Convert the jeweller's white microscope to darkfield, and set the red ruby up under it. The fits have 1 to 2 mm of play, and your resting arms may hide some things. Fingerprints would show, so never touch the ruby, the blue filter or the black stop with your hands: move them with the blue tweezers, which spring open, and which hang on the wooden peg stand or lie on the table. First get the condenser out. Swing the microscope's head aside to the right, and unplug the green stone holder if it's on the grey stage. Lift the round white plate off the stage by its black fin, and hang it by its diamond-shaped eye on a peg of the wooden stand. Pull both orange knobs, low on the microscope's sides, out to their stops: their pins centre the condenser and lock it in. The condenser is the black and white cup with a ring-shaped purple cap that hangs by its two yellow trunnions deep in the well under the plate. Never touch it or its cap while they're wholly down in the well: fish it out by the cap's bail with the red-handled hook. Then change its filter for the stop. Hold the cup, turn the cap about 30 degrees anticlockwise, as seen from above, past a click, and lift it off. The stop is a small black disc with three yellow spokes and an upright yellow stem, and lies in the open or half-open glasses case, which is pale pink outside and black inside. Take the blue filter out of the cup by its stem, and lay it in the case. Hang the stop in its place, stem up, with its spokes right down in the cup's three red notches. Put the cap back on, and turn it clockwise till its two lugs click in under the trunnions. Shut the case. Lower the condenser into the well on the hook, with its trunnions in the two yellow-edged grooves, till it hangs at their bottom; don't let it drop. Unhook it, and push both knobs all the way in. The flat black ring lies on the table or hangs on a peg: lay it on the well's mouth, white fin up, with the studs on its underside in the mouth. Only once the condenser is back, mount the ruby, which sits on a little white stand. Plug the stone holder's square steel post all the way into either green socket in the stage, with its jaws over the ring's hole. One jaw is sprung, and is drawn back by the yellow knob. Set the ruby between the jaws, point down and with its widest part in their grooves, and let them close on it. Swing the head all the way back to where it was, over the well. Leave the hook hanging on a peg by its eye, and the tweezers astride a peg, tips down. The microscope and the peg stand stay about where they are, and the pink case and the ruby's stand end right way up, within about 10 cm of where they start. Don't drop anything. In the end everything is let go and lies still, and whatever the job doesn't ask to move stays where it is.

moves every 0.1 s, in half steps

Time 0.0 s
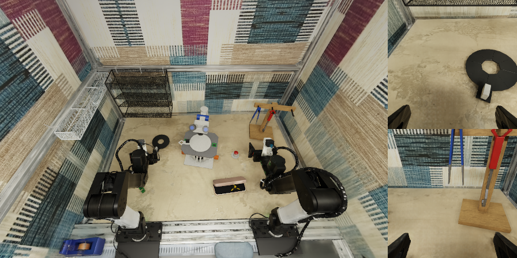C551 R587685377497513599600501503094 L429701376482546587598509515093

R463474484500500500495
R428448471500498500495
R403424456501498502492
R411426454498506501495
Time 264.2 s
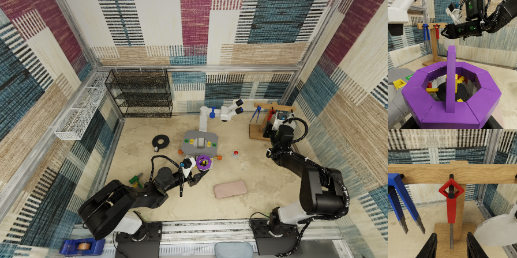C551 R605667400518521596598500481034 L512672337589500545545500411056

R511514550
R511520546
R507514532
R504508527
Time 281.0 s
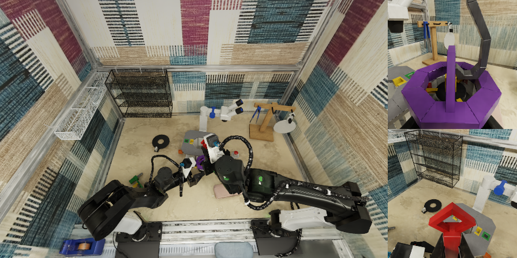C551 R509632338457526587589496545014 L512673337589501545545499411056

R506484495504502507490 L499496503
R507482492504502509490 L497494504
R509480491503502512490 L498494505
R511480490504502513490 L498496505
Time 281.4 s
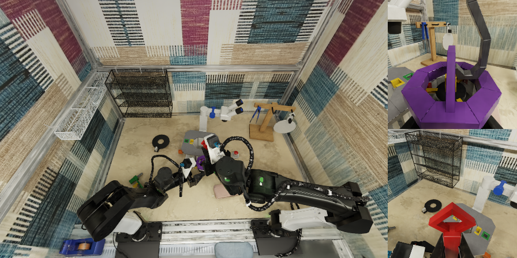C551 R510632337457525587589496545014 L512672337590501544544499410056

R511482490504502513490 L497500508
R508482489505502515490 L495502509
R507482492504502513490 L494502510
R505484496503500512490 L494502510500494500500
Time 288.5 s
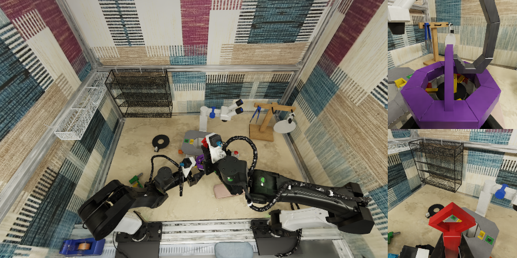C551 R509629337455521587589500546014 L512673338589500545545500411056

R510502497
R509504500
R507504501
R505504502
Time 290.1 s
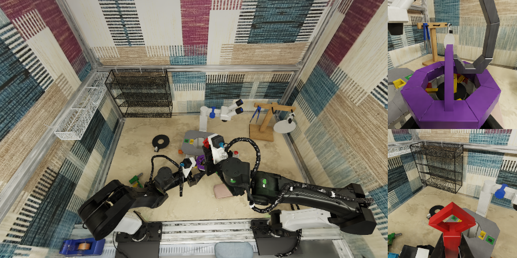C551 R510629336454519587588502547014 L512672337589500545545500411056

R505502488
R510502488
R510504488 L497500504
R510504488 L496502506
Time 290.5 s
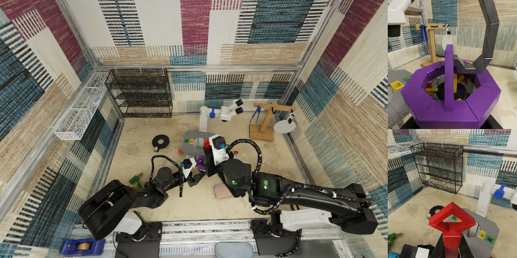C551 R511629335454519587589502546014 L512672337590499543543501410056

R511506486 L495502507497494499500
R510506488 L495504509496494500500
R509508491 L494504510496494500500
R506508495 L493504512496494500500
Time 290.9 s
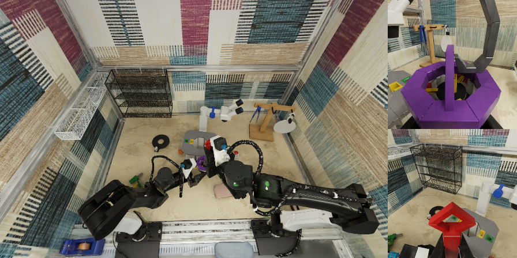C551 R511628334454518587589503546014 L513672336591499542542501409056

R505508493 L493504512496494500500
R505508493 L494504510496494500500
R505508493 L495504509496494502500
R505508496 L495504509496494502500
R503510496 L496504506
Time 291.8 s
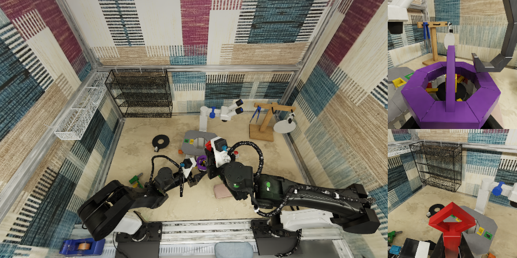C551 R512629333455520587589502546014 L512673337589501545545500411056

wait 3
R499500503
R498500505
R496502506
R494502505
R492502506
R491504509
R489502510
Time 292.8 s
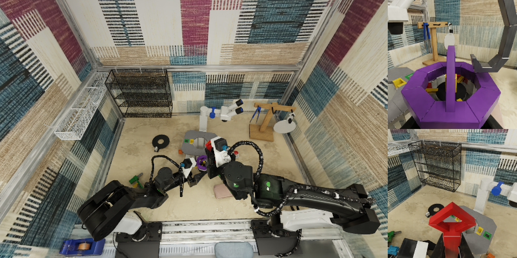C551 R512629334455520587589502545014 L512673337589501545545500411056

R487502511
R486502507
R487500504
R487498502
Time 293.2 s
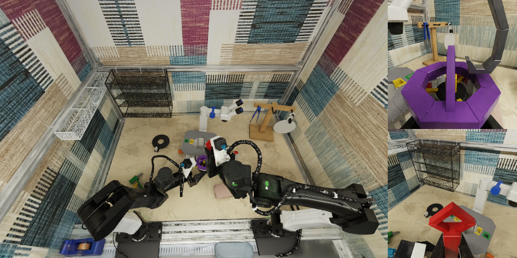C551 R512630335456520588590502545014 L512673337589501545545500411056

R487498502
R487498502
R487498502
R489498501
R494498501
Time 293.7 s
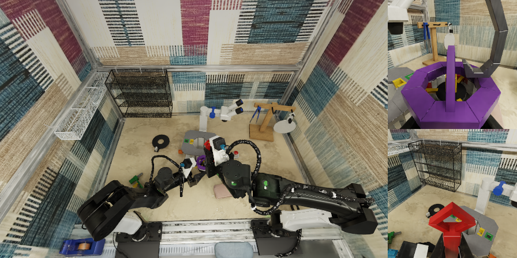C551 R511630335455520587589503546014 L512673337589501545545500411056

R496498500
hold
hold
hold
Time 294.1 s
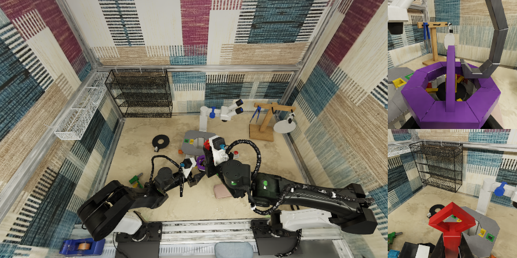C551 R511630335454520587589503546014 L512673337589501545545500411056

hold
R501500502
R502500504
R501500506
R502500508
R499500507
R496498506
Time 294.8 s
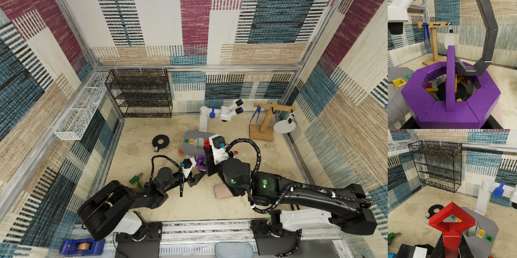C551 R511630336455520587589502546014 L512673337589501545545500411056

R495498507
R495496507
R495494509
R495490509
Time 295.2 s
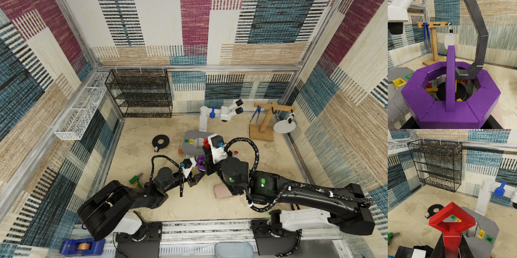C551 R510631338455520587589502546014 L512673337589501545545500411056

R494490510
R494488510
R493486508
R495486507
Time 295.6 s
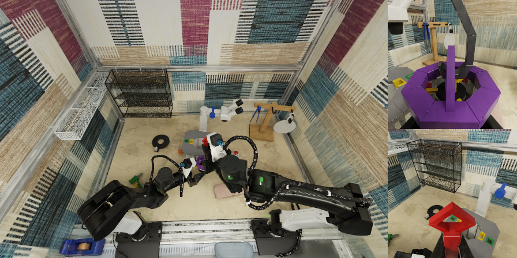C551 R510631339455520587589502546014 L512673337589501545545500411056

R495482504
R497480504
R498476501
R500476500
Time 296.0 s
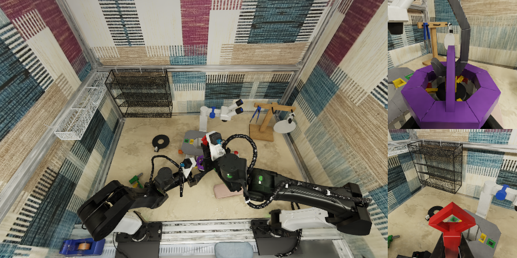C551 R509629340454520587589502546014 L512673337589501545545500411056

R502482499
R502488499
R502492499
R502490499
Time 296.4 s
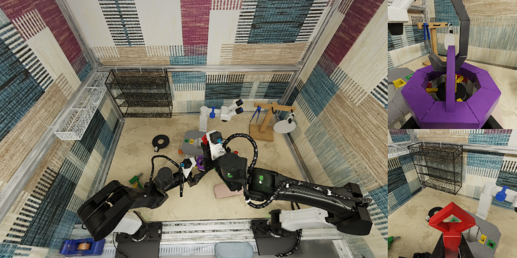C551 R509629340454520587589503546014 L512672337589500545545500411056

R502490499
R502492499
R502496499
hold
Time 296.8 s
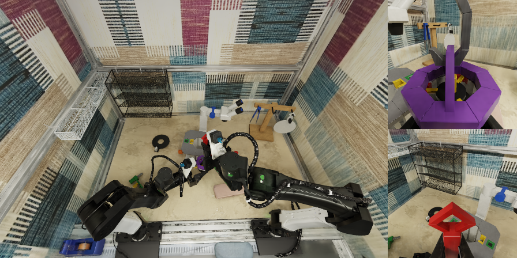C551 R509628340454520587589502546014 L512672337589500545545500411056

hold
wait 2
R500496500 L500500500
R502494499
R501492497
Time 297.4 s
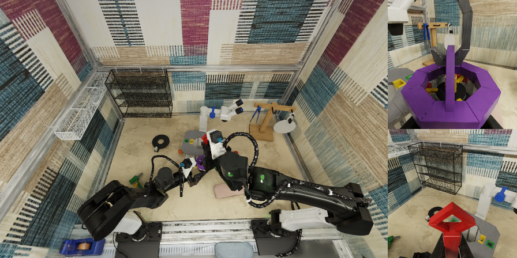C551 R509628340454520587589502546014 L512672337589500545545500411056

R501494497
R501494497
hold
L499500498500500500525
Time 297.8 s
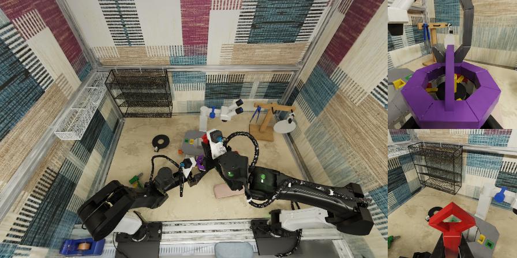C551 R509627339455520587589502546014 L512672337589500545545500411060

L499500498500500500525
R500496500 L499502498500500500515
R500494500 L499504498
R500494500 L497506499
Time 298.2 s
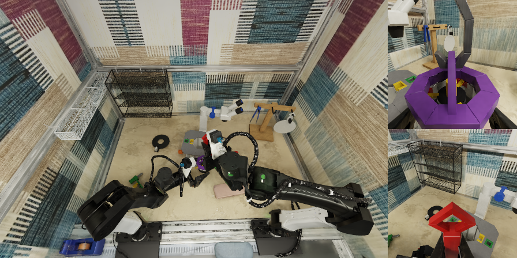C551 R509628339455521587589501546014 L512671337589499545545501411079

R500494500 L499506498
R501494502 L499506498
R501494502 L497506499
R501494502 L482506491
R500494500 L465506484
R500494500 L467510483
R501496502 L468522480494500505500
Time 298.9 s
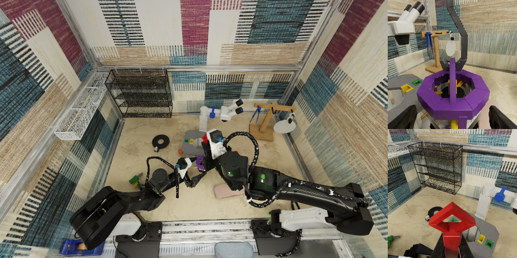C551 R509627339454520587589502546014 L508668336589495546546503411079

L472532480490502507500
L468536480489500510500
L478534486488502508500
L482534486488502508500
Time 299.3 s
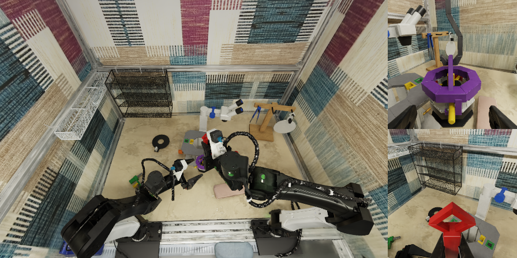C551 R509627339454520587589502546014 L504667334589494545546503411079

L483538488488502508500
L480538487488502508500
L480532487490500507500
L482532486488500508500
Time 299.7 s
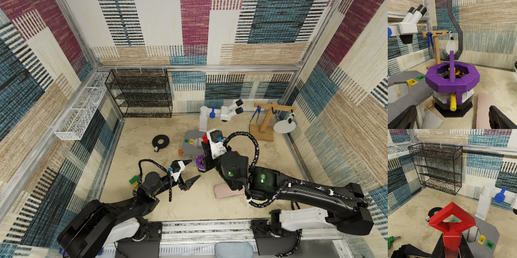C551 R509627339454520587589502546014 L502668332589495545546503411079

L482534486488502508500
L487536491488500508500
L493540495486500509500
L497540495486502509500
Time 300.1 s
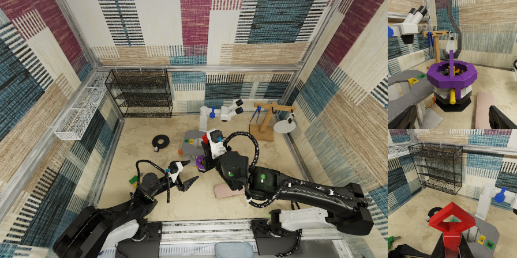C551 R509627339454520587589502546014 L500668331589495545545503411080

L497536495488502508500
L497534495490500507500
L496532497490500507500
L497528499491500504500
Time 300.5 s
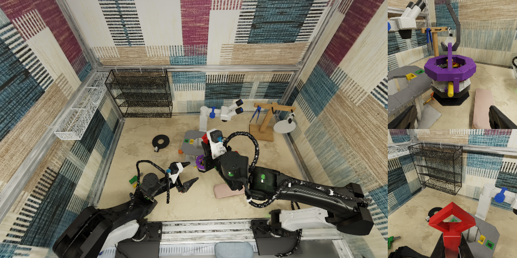C551 R509627339454520587589502546014 L500670331589498545545502411080

L498518501493500504500
L500512500
L500504500
hold
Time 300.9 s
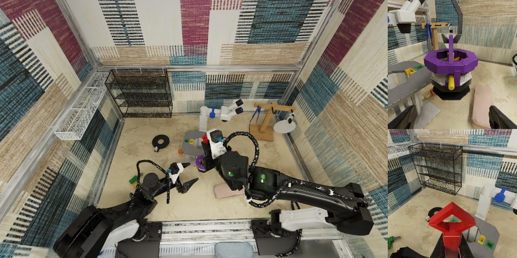C551 R509627339454520587589502546014 L500672331589500545545500411080

hold
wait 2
R502490519499514498490
R506482539497528499490 L499500498
R506478553497536499490 L483486520498504505500
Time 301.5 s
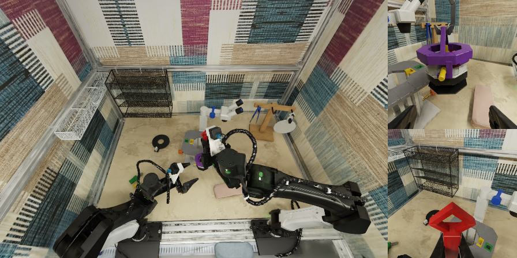C551 R509624342460519590592503540014 L499673331589501545545500411080

R512488556495540498490 L466474541496506511500
R517500549493536495490 L461460552500510513500
R518506556494536492490 L468452549501518515500
R521510566494538492490 L469464542496524520500
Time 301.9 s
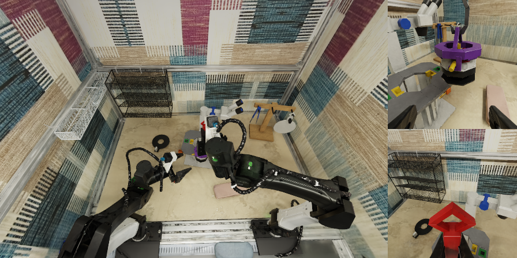C551 R509620351477520595597505523014 L491666342589505546546501411080

R517514558496534491490 L476478529494524519500
R514522565496534491490 L484490535490526520500
R510526571496536491490 L489498541489528523500
R508522558496530493490 L494500534492522520500
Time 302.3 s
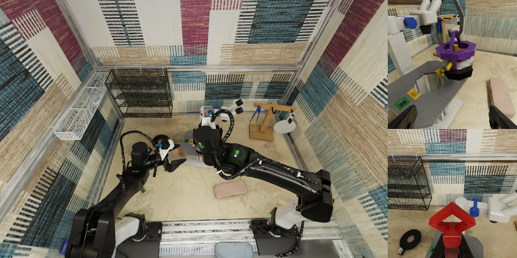C551 R510621363494521598600505506014 L487662351591516539539502408080

R504528558498530492490 L495500540494524523500
R501534557498530492490 L500508545491528527500
R500526549499526494490 L500506545492524524500
R501532548498526492490 L495510540492524524500
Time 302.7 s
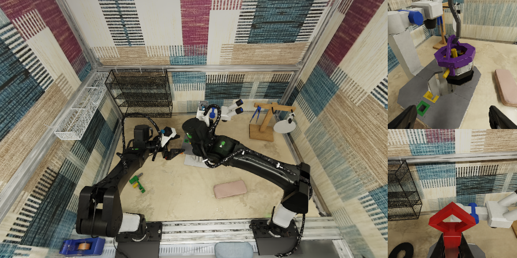C551 R508623372506520598600505493014 L486661362591528530530504405080

R504532540497524490490 L495516527489524523500
R506526535498522492490 L495512531488522521500
R508528525498516492490 L490512520490520520500
R509530514497512490490 L486514509489518519500
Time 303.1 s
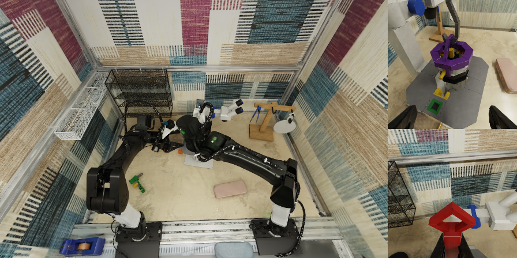C551 R507626377514519597599505485014 L485662370590538521521504402080

R509526509497510490490 L484512508490516516500
R509526509496508491490 L485514505490514516500
R506526508496508493490 L487514500491512513500
R506524508496508493490 L490512498492510511500
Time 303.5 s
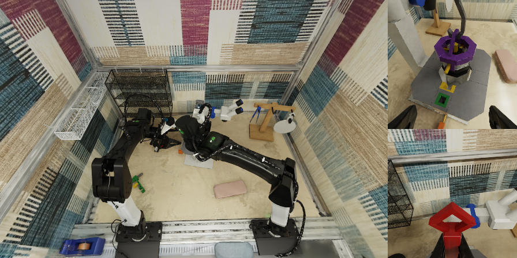C551 R507627378516519597598504483014 L482663373588545515516503401080

R505520506496506493490 L491508495493508508500
R507524505496506491490 L496506495494506505500
R509530505497506490490 L496504493495504504500
R509532505497506490490 L499502494495504503500
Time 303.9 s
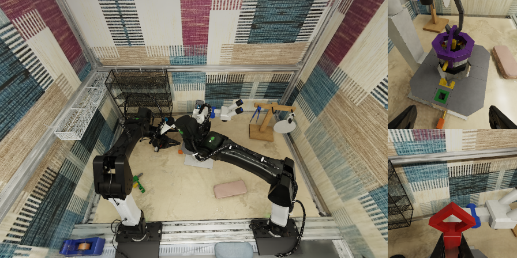C551 R507628378517519597598505482014 L481664373587547513514502401080

R506534504497504490490 L500500496
R508532503495504489490
R508528503495504489490
R510526502495504489490
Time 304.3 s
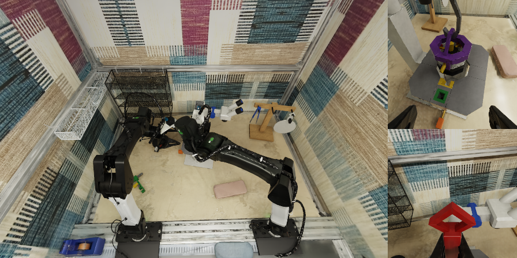C551 R507629378517519597598506482014 L481664373587548512513501401080

R508526503495504489490
R508526503495504489490
R507524501495504489490
R504524500495502489490
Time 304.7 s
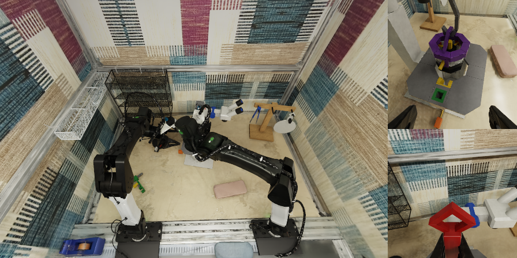C551 R508629379518519596598504481014 L481664372587548511512500401080

R503520501496502491490
R500514500497500495490
R500506500
hold
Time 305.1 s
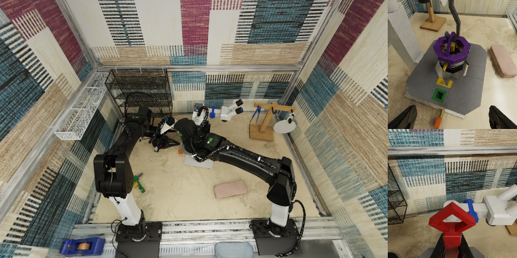C551 R508632379519520596598500480014 L481664372587548511512500401080

R502496499
R502494499
R500494500
R500492500
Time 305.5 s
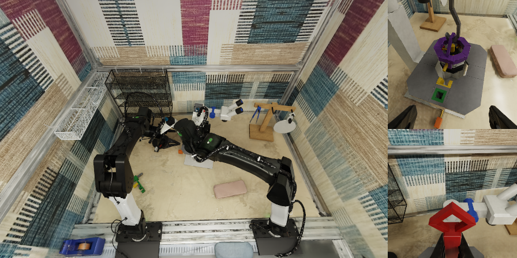C551 R508633379519520596598499480014 L481664372587548511512500401080

R500492500
R500492500
R500492500
R502492499
R502494499
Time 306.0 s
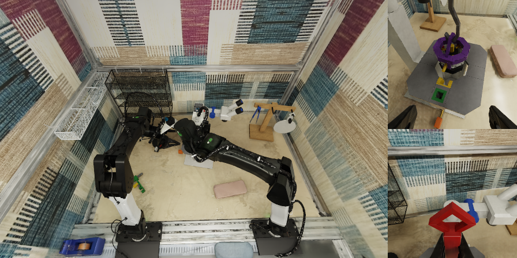C551 R508633379519520596598500480014 L481664372587548511512500401080

R502494499
R502494499
R502496499
R502496499
R500508500
R501522502500496500490
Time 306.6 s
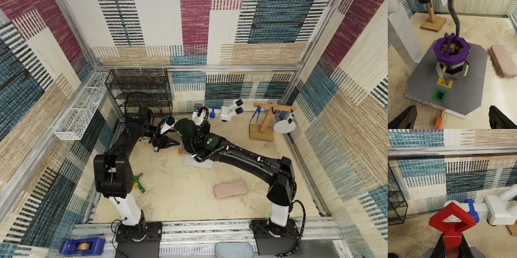C551 R508633379519520596598500480014 L481664372587548511512500401080

R501534502
R503536501498494501490
R498524501500494504490
R496514497502494508490
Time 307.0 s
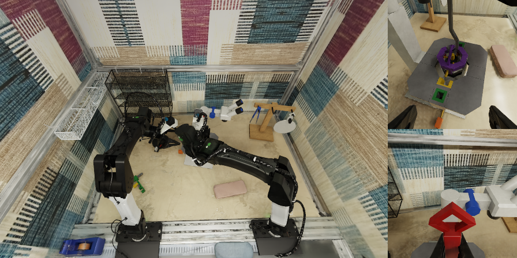C551 R509642379520521596598496480014 L481664372587548511512500401080

R495504498503494510490
R495504498502494508490
R495506498501494506490
R494508496500494504490
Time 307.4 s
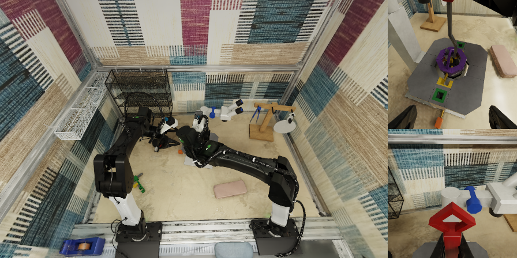C551 R509643379520520596598500480014 L481664372587548511512500401080

R495512498499494503490
R496514497496494502490
R496516497496494502490
R496510497496494502490
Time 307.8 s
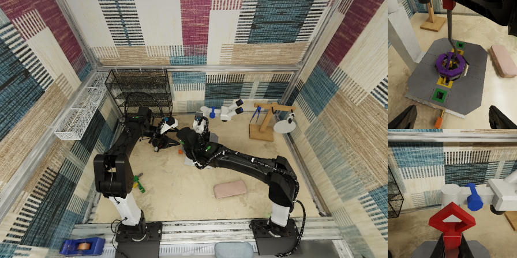C551 R509646379519520596598499480014 L481664372587548511512500401080

R496504497
R495498498
R495498498499496503490
R495498498
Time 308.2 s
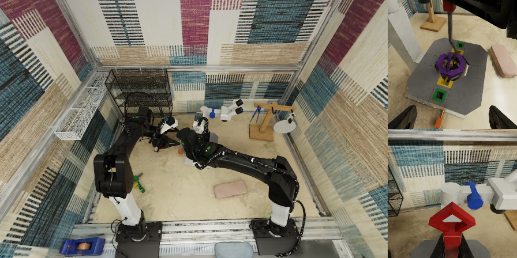C551 R509646379519520596598499480014 L481664372587548511512500401080

R495498498499496503490
R495498498
R496498497
R496498497
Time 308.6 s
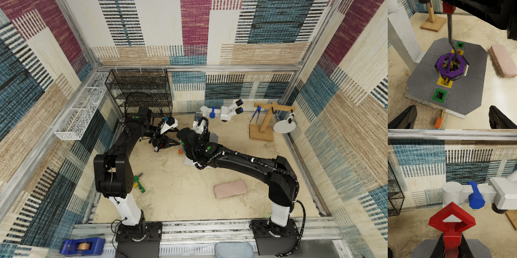C551 R508646379518520596598499482014 L481664372587548511512500401080

R499496498
hold
hold
hold
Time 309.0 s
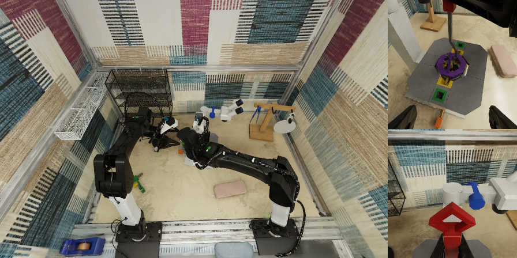C551 R508646379518520596598500482014 L481664372587548511512500401080

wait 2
R500524500
R500546500
R498568501
R496574502501502502490
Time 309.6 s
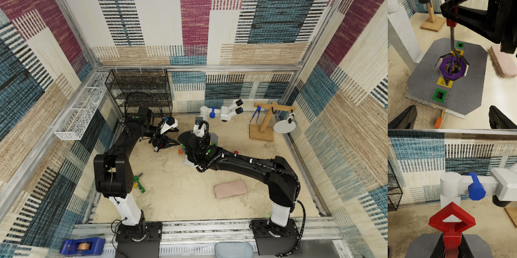C551 R509652379518521596598498482014 L481664372587548511512500401080

R493570504503502505490
R491570504503502505490
R491562504
R489562505
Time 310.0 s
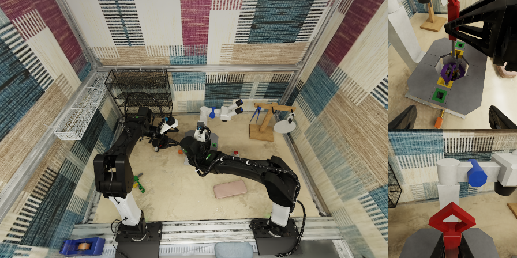C551 R510659378517520596598502482014 L481664372587548511512500401080

R490562507
R490560507
R490558507
R492554506
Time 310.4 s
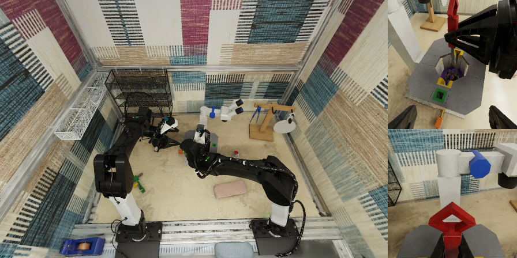C551 R509662378517520596598503482014 L481664372587548511512500401080

R492548506
R494550505
R493552504
R493554504497502495490
